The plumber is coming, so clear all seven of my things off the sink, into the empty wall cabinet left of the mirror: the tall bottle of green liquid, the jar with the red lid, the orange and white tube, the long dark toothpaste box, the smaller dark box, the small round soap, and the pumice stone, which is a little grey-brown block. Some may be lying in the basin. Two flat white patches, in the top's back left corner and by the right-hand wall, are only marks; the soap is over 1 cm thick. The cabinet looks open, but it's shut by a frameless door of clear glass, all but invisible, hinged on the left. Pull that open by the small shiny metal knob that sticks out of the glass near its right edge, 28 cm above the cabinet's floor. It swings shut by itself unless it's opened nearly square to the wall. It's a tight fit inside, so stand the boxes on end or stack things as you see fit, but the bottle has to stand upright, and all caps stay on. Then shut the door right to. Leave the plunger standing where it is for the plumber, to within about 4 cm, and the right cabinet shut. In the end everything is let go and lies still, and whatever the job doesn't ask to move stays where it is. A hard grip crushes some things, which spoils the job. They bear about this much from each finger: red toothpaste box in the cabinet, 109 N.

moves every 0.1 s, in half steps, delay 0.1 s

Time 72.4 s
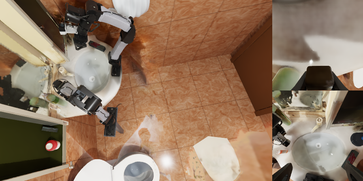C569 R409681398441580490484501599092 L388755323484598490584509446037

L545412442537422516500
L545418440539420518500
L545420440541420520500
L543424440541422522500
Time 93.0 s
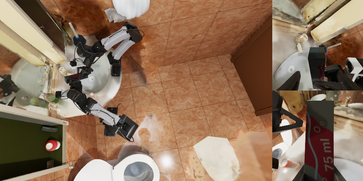C569 R401727361444548432431519570035 L394713349446527580528416547068

L464500540504498502500
R498498502 L470488532504496504500
L473488527504496504500
L481486517504496504493
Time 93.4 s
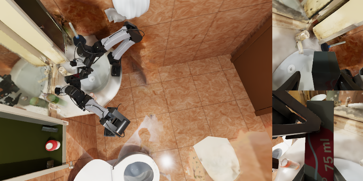C569 R401727361444548432431519570035 L391717354449530580526416548068

L486486509504496504493
L488482505504494504486
L490482502504494504486
L490484502502494502486
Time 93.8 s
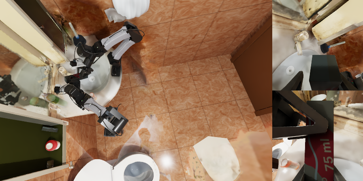C569 R401726361444548432431519570035 L390717355449529581527416548055

L492486502502494502486
L492488502502496502486
L496496500500498500486
L496500498500498500486
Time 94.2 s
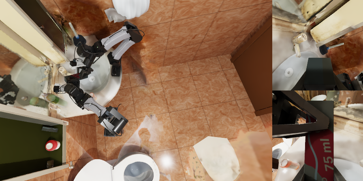C569 R401726361444547432431519570035 L389715356447528580527416547035

L498500498500498500486
L500502498500500500486
L500500498500500500486
L500502498500500500486
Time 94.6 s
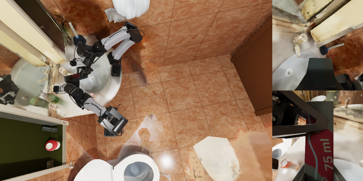C569 R400726361444547432431519570035 L389715356447528580527416548029

L500500500500500498486
L500502500500500498486
hold
hold
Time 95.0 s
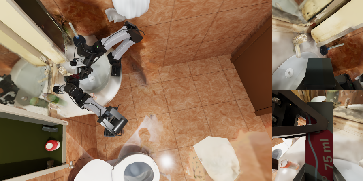C569 R400726361444547432431519570035 L389715356446528580527416548028

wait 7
R500502500500500500526
R500502500500500500526
R500502500500500498517
L502494500
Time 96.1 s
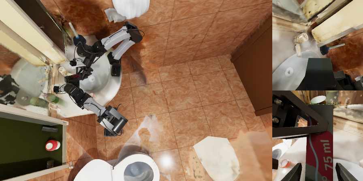C569 R400726361444547432431518570060 L389716356447529579525416548028

L500492500
L500492500
R522506509502494492500 L500494500
R543510518503490488500 L502496500
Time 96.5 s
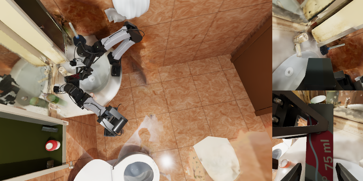C569 R400726361444548432431518570060 L389716356447529579525416548028

R558496531501488488500 L502496500
R566480537498488492500 L502496500
R553478555503508486500 L508498492498502498490
R541490570511526477500 L515500485494502494490
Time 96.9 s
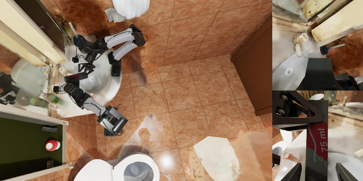C569 R405723368443549434432518571060 L389716356447529579525416548028

R534496584518542467500 L519486479492502496490
R529500597524554463500 L521470475490504500490
R529502611528564461500 L516476459484500505490
R532502619530572460500 L513490445478498505490
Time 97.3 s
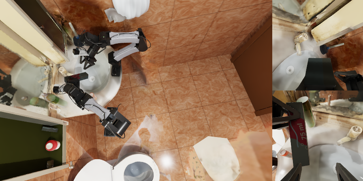C569 R407716380435557450449516584060 L391711353446530579526417550028

R532502619528572461500 L516512427468496504490
R534500616526572463500 L520526415460496502490
R531502605520564467500 L527520395452492504490
R532502591519558471500 L534512378448488509490
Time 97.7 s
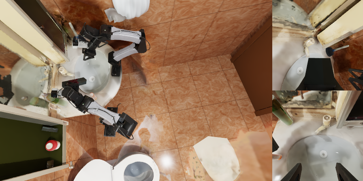C569 R409710398430570484484506598060 L391708338438538569526427563028

R527504569513544477500 L539498364445482513490
R523502551509534482500 L541494356443476515490
R518506535505524486500 L541494354439468515490
R515510521501516488500 L537494352437464513490
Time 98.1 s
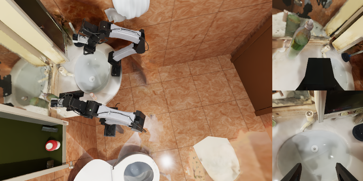C569 R411708405433574498499502600060 L394701318423541549523446581028

R513512513500512490500 L529488352437458513490
R513512511500510492500 L521478351437452515490
R510510510500510492500 L512476367441456513490
R510510510500508492500 L502470380447462513490
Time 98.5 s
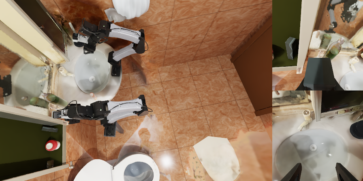C569 R412709407434575500502501600060 L398694288408539505495477597028

R508508508500508494500 L485470403455474514490
R506506504 L468464413461484518490
R504502502 L445468439469500520490
L432480451477508517490
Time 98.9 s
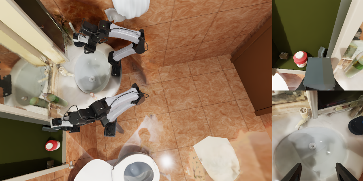C569 R413710408436577503506501600060 L398690274407534483480494598028

L434506467487512511490
L445526477494512504490
L463524488498510504490
L478516495498508504490
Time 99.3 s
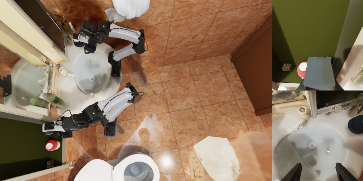C569 R413710408437577503506501600060 L390690268406530483482499598028

L486512499498506504490
L488514501498506502490
L490518500
L490520500
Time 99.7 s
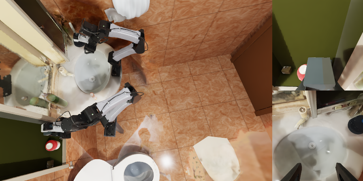C569 R413710408437577503506501600060 L388689268405528484483500599028

L492518498
L494510498
L496504498
hold
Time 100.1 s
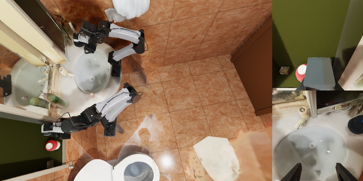C569 R413710408437577503506501600060 L387692268405528486485500599028

hold
hold
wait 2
L490498492500498500490
L479492487498494502490
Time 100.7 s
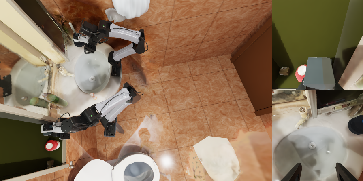C569 R413710408437577503506501600060 L387691268405528486486500599028

L459492482498494504490
L447490481496494504490
L437496483496494504490
L435500481498494504490
